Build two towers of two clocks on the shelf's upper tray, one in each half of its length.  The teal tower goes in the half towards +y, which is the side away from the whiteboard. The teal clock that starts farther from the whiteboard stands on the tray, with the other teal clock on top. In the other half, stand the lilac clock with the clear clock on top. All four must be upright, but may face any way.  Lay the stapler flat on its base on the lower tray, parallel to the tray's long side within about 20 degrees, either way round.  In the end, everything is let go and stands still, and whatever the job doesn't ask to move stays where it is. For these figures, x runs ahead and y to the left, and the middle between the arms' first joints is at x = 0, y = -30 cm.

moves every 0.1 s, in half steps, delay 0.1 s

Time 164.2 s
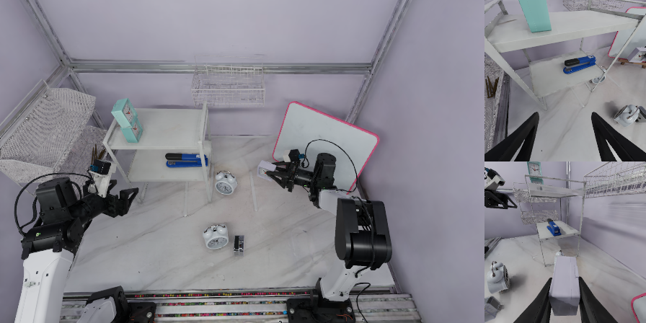C551 R528668381409510540540500592032 L420652350532547582593500464075

R419380528488534502490
R416378535492536503490
R422372534495536505490
R426368533497538505490
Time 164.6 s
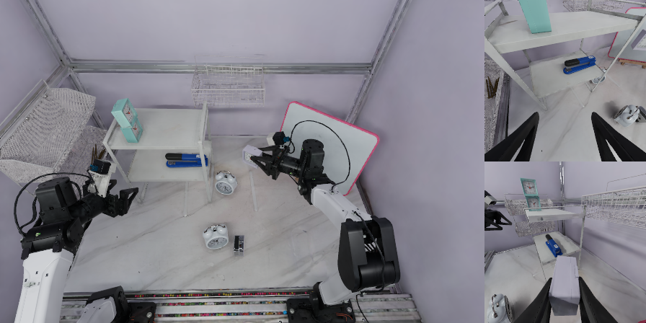C551 R512649382412511547547502588032 L420652350532547582593500464075

R434360530497540507490
R437356524499540508490
R442360519499542508490
R442368519497544509490
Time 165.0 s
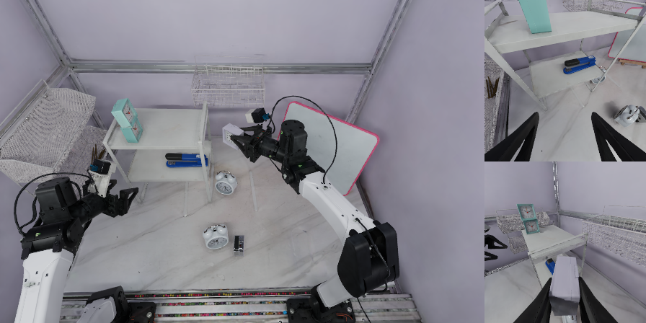C551 R497627383418508556557503582032 L420652350532547582593500464075

R435396522493546507490
R427426527491548505490
R415466529488550504490
R408488532488552504490
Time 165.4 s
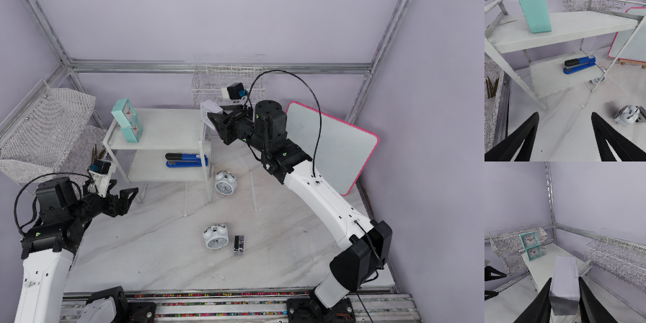C551 R482607381426504567567504574032 L420652350532547582593500464075

R404510533488554502490
R406518532490554503490
R415530529492552503490
R423536526493548505490
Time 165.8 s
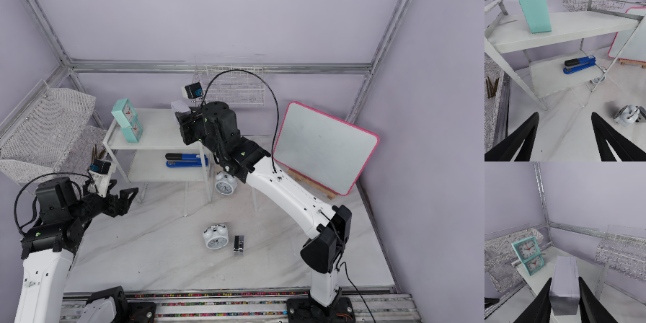C551 R460609382438510578579506562032 L420652350532547582593500464075

R447544524495542505490
R465550521497536507490
R493546519499528506490
R503534518501522508490
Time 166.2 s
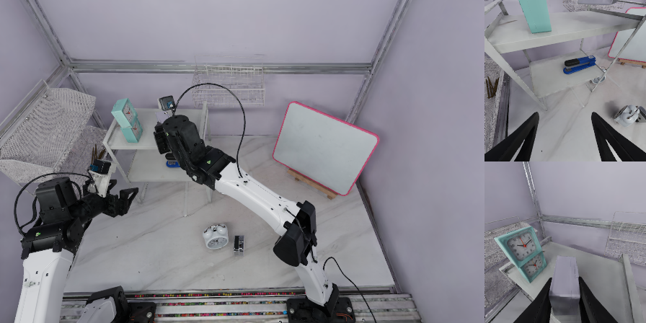C551 R448620383450516585586506550032 L420652350532547582593500464075

R507524517503516508490
R506510513505512509490
R505502509505510507490
R507502505503508506490
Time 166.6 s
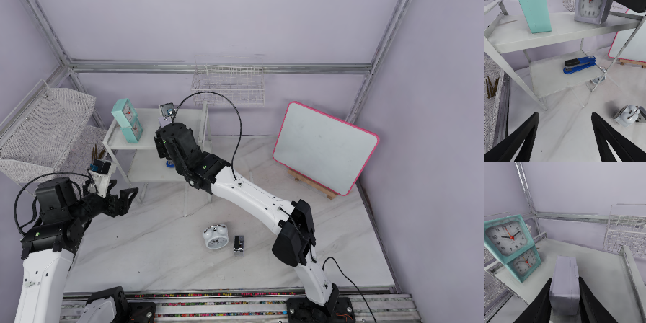C551 R448625385454516587589507546032 L420652350532547582593500464075

R509502503501508504490
R509500503500508502490
R509500503500506502490
R509500503500506502490
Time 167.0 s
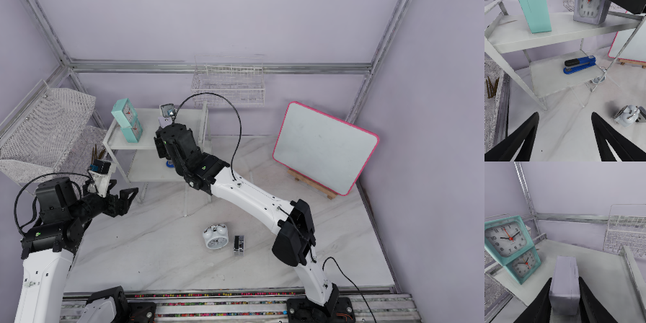C551 R448625385454514588589508545032 L420652350532547582593500464075

R509500503500506502490
R509500503500506502490
R509500503500506502490
R508500501500506500490
R508500501
R508500501
R506500501
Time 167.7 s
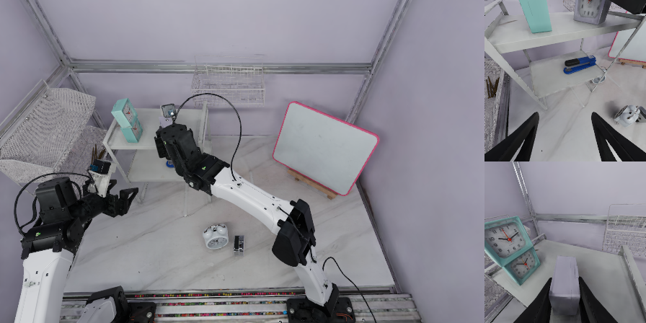C551 R448625385455514588589508544032 L420652350532547582593500464075

R506500501
R506500501
R506500499
R506500499
R506500499
R504500499
R504500499
R504500499
R504500499
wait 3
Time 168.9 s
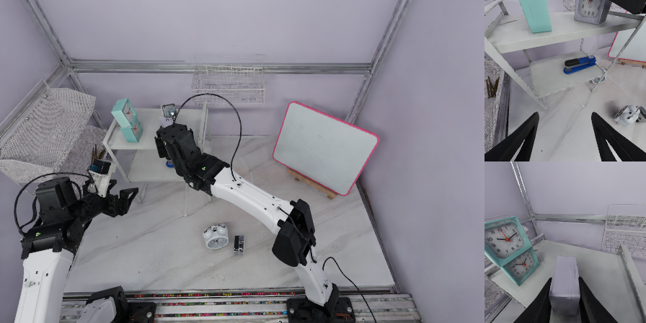C551 R448625385456514589590508543032 L420652350532547582593500464075

R504500499500502500528
R502500500500500500528
R502500500500500500525
R500486498
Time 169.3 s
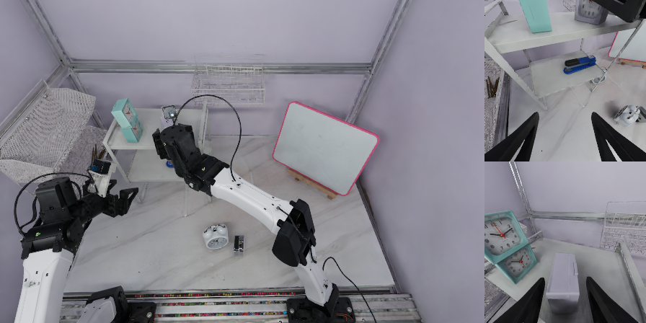C551 R449628385457516589590507542058 L420652350532547582593500464075

R498480498505498505500
R498478498505498505500
R500470488505498507500
R505460477505498507500
